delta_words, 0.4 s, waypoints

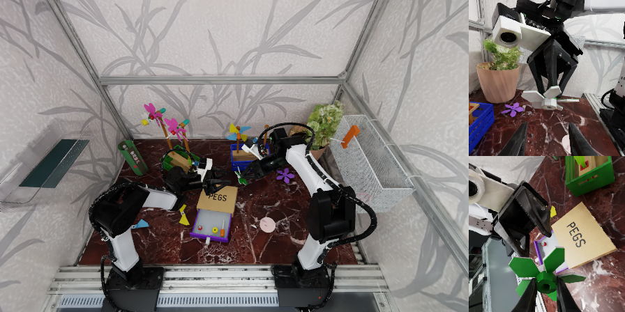R 38 635 440, -81 58 -6, 41 65 64, 20. L -31 650 438, 99 -12 10, 8 -12 -99, 40. Camera 878, 0 76 65, 100 0 0

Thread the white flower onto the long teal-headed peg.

R right 0 tipaway 0 close 20 L right 2 down 7 tipnear 3 cw 2 tipleft 1 open 1
